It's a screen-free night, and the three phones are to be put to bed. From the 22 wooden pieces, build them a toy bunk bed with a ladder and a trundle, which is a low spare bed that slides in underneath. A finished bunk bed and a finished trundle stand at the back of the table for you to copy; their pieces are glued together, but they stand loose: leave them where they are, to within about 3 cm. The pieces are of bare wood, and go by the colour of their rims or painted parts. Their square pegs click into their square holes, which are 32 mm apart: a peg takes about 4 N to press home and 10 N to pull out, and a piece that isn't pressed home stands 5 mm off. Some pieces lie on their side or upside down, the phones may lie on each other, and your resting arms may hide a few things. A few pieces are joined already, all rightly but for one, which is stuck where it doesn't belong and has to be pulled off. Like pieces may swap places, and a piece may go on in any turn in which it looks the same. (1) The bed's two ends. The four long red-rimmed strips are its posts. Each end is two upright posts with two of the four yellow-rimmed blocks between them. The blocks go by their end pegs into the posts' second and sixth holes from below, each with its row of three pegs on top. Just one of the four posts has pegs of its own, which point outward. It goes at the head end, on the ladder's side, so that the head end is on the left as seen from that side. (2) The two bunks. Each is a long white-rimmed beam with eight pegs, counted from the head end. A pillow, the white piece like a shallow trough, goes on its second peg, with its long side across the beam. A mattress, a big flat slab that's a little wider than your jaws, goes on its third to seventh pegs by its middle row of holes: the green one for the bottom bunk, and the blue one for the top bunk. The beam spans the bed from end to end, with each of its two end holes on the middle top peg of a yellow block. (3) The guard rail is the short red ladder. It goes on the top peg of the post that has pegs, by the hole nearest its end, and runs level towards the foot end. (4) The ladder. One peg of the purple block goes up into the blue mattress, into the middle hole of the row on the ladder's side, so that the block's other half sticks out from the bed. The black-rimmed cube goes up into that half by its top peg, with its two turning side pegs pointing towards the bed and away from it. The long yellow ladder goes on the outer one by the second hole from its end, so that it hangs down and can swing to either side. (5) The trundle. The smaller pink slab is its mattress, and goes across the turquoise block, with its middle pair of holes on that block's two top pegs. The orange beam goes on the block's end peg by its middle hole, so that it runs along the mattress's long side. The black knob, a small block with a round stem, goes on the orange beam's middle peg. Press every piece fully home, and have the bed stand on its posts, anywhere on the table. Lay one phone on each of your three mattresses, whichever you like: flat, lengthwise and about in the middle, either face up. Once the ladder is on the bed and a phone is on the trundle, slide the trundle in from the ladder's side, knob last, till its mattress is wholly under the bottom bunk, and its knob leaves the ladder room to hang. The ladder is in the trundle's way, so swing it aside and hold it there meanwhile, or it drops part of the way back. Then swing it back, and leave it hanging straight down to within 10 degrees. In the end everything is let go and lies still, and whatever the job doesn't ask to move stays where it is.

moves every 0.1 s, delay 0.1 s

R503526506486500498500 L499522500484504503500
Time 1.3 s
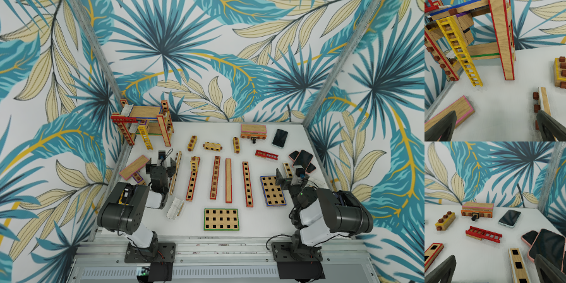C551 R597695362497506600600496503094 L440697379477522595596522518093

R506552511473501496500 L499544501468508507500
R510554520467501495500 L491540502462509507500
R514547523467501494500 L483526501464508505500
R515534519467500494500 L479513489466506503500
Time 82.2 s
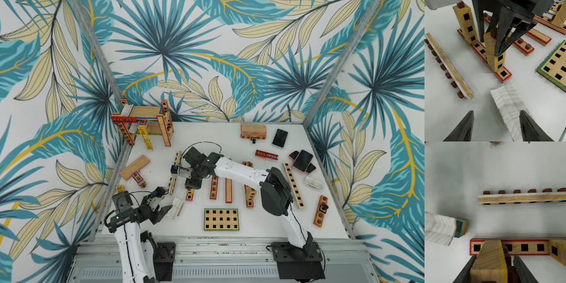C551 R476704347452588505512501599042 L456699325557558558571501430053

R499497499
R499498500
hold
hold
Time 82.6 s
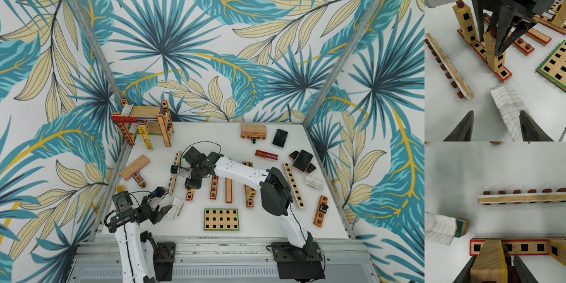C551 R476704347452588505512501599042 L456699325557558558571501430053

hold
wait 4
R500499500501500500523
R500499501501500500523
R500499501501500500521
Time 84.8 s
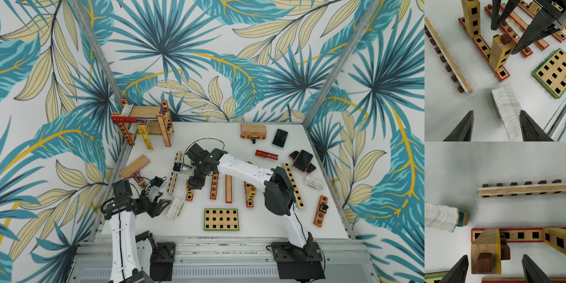C551 R482698348454589505515502599064 L455692329555571543576479438053

R551469525500509499500 L504485530459482505500
R566473528499513497500 L512490537461481511500
R574477528498514496500 L517493541464479515500
R578480521498515495500 L529500544469479519500
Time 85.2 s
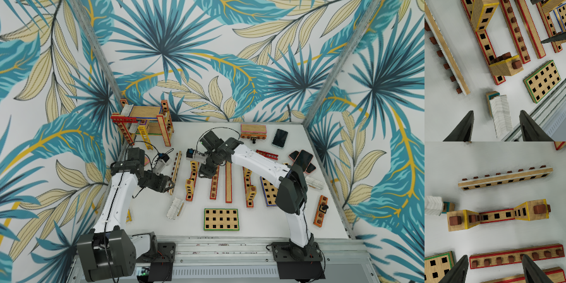C551 R499689360455589513529501596064 L460685344546587518583464457053

R578481517498515495500 L537507546473478522500
R580483511498516495500 L547516540479479524500
R581484508498516495500 L552522535484480525500
R583486502497517495500 L556527525489481525500
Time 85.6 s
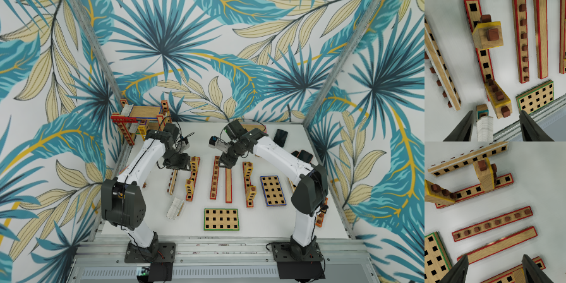C551 R524683368461590520548501588064 L479688360527596503593475475053

R583488498497517495500 L558530520493482524500
R583491490496518495500 L561534513498485520500
R583492485496518495500 L563536509502489517500
R581494478495519495500 L552538505504493512500
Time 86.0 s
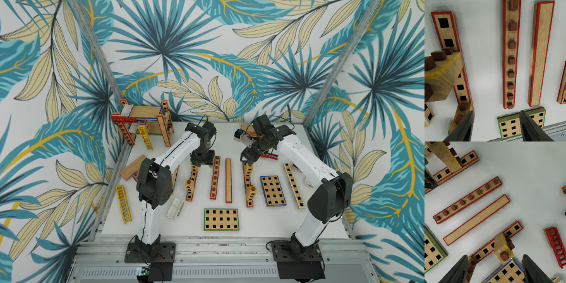C551 R551679369469591527566501575064 L503697366509600500598491484053

R580495473495519495500 L542539505505496508500
R578498465494520496500 L511539498502496507500
R576500460494521496500 L491539495499496508500
R572502452494522496500 L484529495499496507500
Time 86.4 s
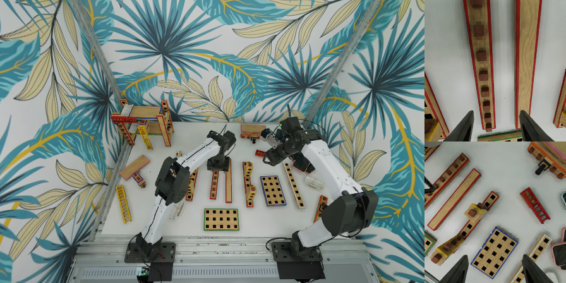C551 R577676362479593531583501555064 L512709364503600500599497485053

R568504448494522496500 L488517498500497505500
R559506443494522497500 L493507503502498503500
R553508441494523498500 L495504502502499503500
R538510447494518499500 L494504500501499503500
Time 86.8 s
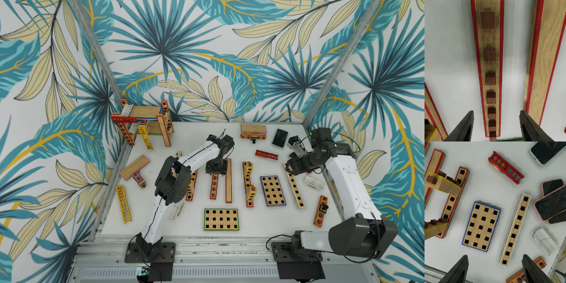C551 R599676348490594534595499530064 L511712363501600499599499486053

R526510455495515499500 L494504500501499503500
R511509470495507500500 L494504499501499503500
R503508481495503500500 L496503499
R499507489496500500500 L498500500
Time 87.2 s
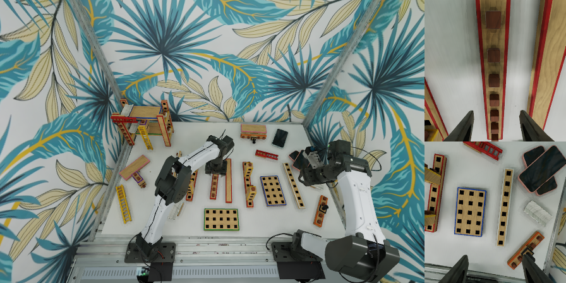C551 R606677339495594534599499517064 L509714363498600500599501487053

R498507491496500500500 L500498501
R498507491496500500500 L501498500
R498506491496500500500 L501498500
R498505492497500500500 L501498500
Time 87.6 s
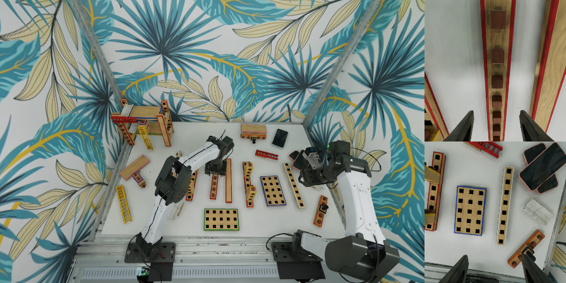C551 R606678338496595532599499517064 L509714363498600500599502487053

R499502494 L501498500
R499501496 L501498500
L501498500
L501498500
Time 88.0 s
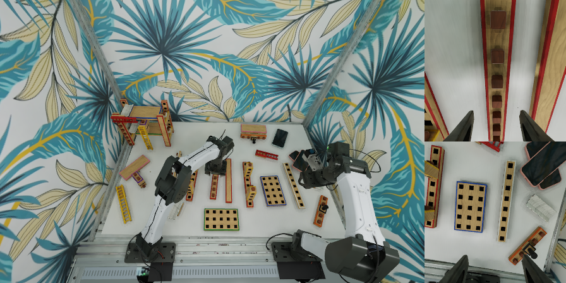C551 R605678336496595531599499517064 L509714363498600500599502487053

L501498500
L501498500
L503505502501500498500
L506511505502500497500
L506511504502500497500
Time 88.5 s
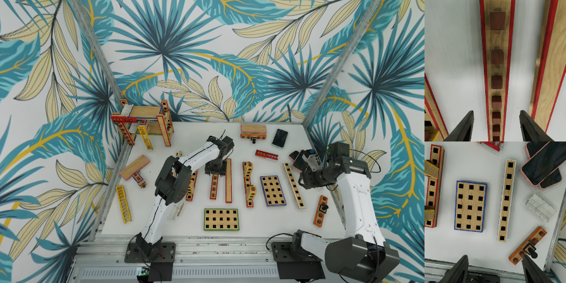C551 R605678336496595530599499517064 L510714364499600501599501487053

L504514502
L503515501
L502516500
L501515499
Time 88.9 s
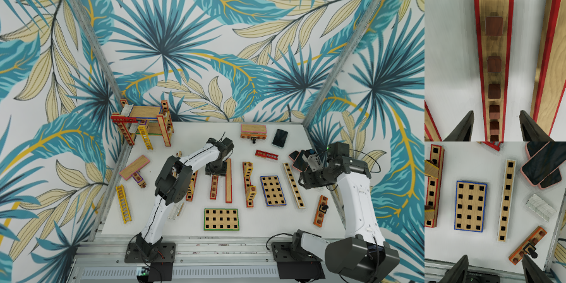C551 R605678336496595530599499517064 L510717364500600503599500487053

L500515497498500500500
L499515495
L499514495497500501500
L498516494496500501500
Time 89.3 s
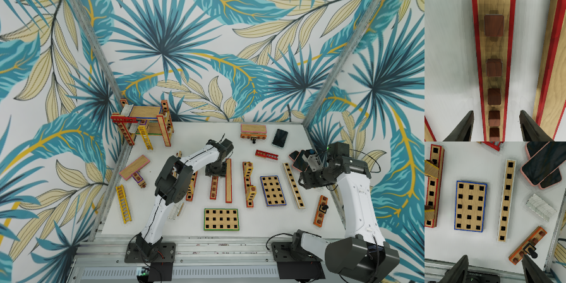C551 R605678336496595530599499517064 L510719364500600503599500487053

L498514495497500501500
L498514495497500501500
L499513495497500501500
L499511496497500501500
